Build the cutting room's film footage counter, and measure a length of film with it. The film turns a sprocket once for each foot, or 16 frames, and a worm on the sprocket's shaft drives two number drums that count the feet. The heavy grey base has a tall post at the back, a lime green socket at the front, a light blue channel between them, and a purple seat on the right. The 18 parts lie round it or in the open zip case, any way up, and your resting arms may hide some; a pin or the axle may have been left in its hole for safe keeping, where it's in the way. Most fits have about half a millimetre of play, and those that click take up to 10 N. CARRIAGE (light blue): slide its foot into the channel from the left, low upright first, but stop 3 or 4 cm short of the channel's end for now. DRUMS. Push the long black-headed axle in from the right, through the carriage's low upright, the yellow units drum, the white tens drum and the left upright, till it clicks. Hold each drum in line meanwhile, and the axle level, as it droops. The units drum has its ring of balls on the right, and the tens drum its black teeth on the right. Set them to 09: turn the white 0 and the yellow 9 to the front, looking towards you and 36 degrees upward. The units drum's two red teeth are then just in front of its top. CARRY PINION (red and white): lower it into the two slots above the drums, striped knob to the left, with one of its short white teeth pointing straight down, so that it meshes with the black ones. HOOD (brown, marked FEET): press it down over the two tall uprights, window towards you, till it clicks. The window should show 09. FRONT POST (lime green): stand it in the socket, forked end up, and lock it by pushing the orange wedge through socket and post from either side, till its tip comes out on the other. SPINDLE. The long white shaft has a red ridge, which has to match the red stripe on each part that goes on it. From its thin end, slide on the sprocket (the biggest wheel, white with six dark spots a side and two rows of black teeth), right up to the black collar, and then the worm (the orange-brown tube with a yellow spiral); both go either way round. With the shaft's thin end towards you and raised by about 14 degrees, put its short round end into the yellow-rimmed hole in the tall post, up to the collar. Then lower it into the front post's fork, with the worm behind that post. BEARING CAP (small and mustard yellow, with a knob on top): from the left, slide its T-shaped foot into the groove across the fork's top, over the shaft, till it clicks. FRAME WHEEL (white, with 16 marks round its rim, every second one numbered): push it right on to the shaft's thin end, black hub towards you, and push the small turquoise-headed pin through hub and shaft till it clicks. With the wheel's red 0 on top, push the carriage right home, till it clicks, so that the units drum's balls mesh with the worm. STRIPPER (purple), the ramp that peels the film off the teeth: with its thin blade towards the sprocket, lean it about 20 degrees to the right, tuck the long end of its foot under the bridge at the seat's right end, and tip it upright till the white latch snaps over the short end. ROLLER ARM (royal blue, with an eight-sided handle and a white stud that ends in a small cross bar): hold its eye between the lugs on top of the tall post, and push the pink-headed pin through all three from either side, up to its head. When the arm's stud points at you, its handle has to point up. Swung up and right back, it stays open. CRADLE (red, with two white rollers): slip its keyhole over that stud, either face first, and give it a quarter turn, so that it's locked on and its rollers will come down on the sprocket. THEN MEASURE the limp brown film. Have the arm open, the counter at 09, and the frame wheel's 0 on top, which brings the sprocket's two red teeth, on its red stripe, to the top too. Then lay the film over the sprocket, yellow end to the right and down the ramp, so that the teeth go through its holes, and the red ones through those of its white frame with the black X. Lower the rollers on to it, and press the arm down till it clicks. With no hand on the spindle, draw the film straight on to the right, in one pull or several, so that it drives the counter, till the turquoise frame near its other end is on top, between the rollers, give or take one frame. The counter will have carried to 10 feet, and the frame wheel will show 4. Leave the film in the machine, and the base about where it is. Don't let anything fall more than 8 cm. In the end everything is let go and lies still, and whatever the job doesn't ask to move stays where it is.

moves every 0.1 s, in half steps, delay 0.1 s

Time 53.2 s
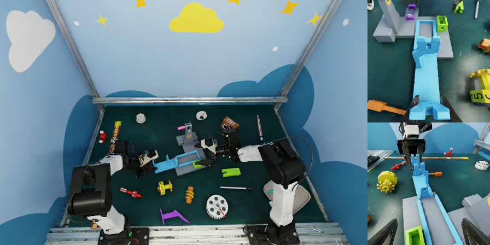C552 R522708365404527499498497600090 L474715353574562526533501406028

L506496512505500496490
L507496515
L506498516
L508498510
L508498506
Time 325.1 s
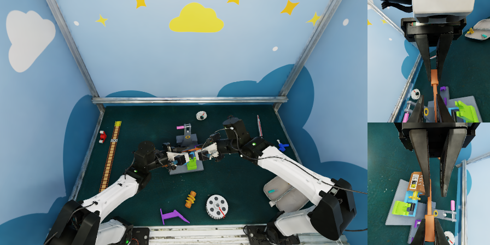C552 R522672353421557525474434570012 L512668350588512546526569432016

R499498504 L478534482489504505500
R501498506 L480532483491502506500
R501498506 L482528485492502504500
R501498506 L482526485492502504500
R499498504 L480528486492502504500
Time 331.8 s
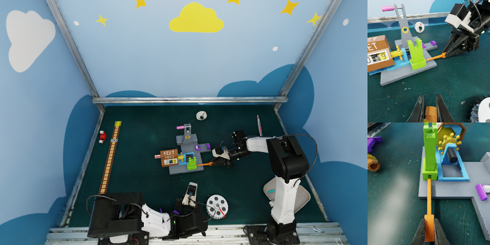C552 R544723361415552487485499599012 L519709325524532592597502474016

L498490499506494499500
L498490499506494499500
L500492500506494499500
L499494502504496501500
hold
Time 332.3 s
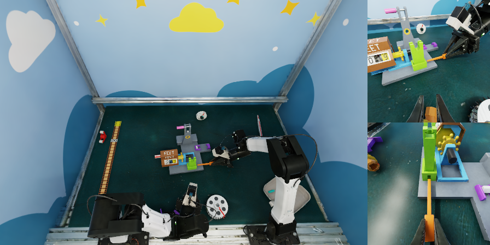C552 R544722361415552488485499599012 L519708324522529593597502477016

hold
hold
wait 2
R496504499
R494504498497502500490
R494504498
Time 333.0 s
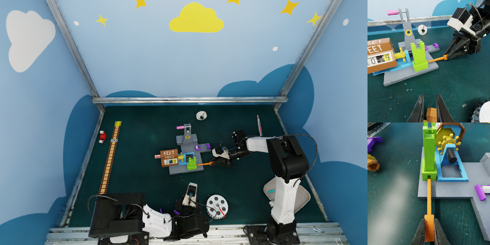C552 R544723361415552487484498599012 L519707325521529593597502477016

R496504499
R498504499
R500504497
R500504497
R500502497
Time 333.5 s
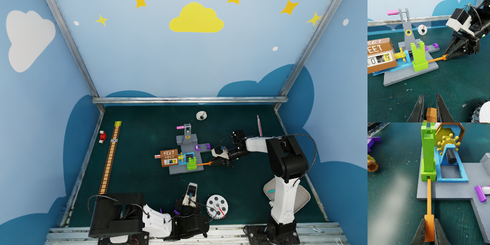C552 R543723361415552488485498599012 L519707325521529593597502477016

R498502496
R499502494
R501502496
R501502496
hold
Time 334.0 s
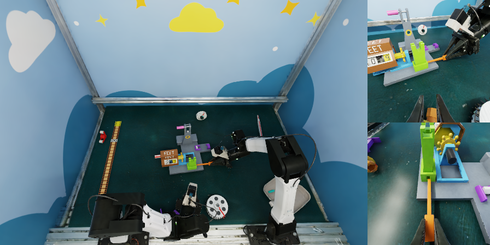C552 R543723361415552488485499599012 L519707325521529593597503477016

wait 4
R496498499
R493498500
R491498499
R488498499
R488498499
R490496498
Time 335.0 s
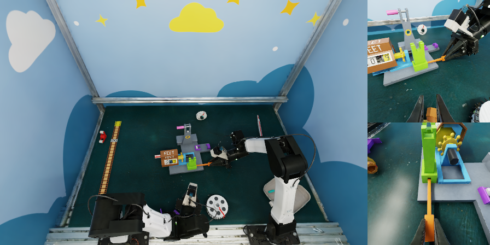C552 R542723360415551487485500599012 L519708325521529593597503477016

R491496499
R496496499
R497496500
R498494499
R498496499
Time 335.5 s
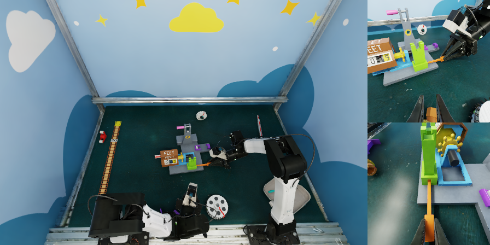C552 R541724360415551487486500599012 L519708325521529593597503477016

R498496499
R500496500
R500496500
R500496500
R500496500
R500496500
R500496500
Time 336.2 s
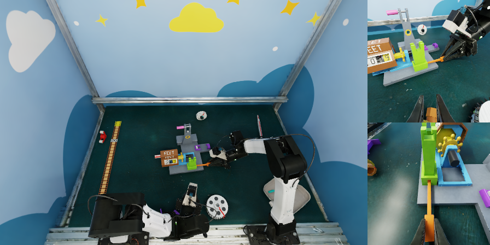C552 R540724360415551488485500599012 L519707325521529593597503477016

hold
hold
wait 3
R492498501
R483496503
R476496503
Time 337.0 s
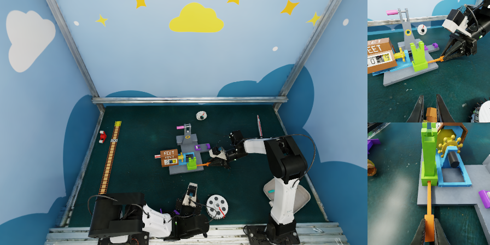C552 R540723360415552488486500599012 L519707325521529593597503477016

R469496503
R467496501
R467496501
R469498503
R469498503
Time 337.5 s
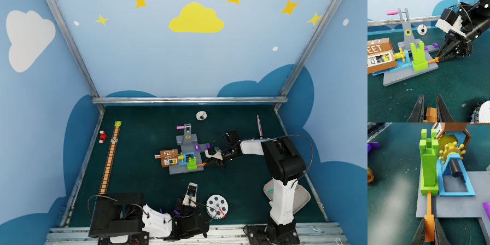C552 R534722359415552487485500599012 L519707325521529593597503477016

R472498502
R474498502500502503490
R478498504
R480498501
R480498498502500504490
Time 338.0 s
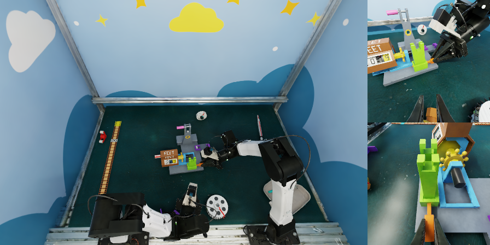C552 R530722359415552487485501599012 L519707325521529593597503477016

R478496497
R479496495502496504490
R483496496
R488496496
R491496499
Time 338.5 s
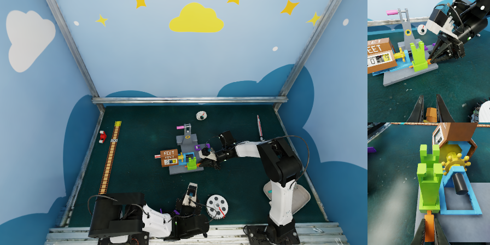C552 R528722358415551487485499599012 L519707325521529593597503477016

R491496499
R491496499
R491496499
R491496499
R493496500
R494496498
R494496498
R496496499
R496498499
R497498498
R497498498
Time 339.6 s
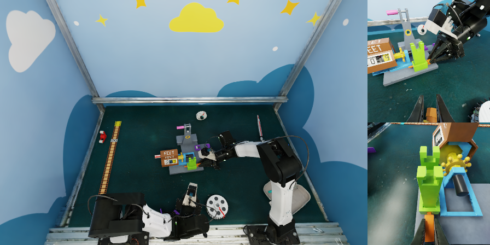C552 R527722358415552487484499599012 L519707325521529593597503477016

R497498498
R497498498
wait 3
R494496498
R490496498
R491496499
R491496499
R491496499
R491496499
R491496499
R492496497
R491496499
R492496497
R494496498
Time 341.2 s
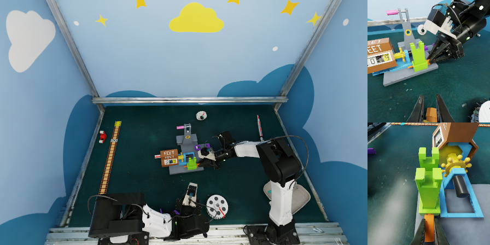C552 R527722358415551487484500599012 L519707325521529593597503477016

R494496498
R494496498
R494496498
R494496498
R494496498
R494496498
R494496498
R494496498
R497498500
R500500500500500500490
R502502494498498499514
R502504490498496499512
R516498492498498499510
R535500505500502493500
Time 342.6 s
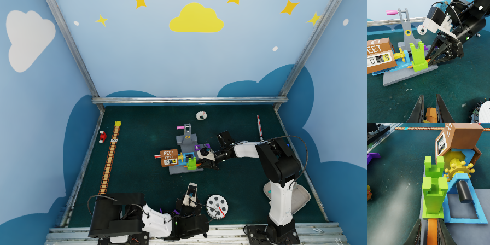C552 R525721357414549484483501598023 L519707325521529593597503477016

R535500505500502493500
R546496511500506490500
R560496515499510487500
R564498528504512483500
R566494539510516482500
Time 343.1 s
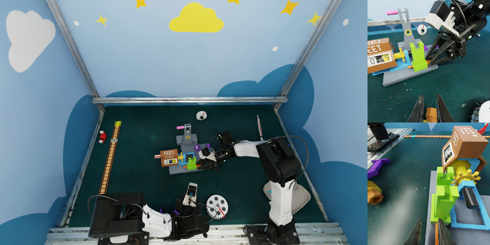C552 R527718354413543478478504597023 L519707325521529593597503477016

R557496538513514482500
R549502532511514481500
R544508528509512480500
R542512527509512480500
R542512527509514480500
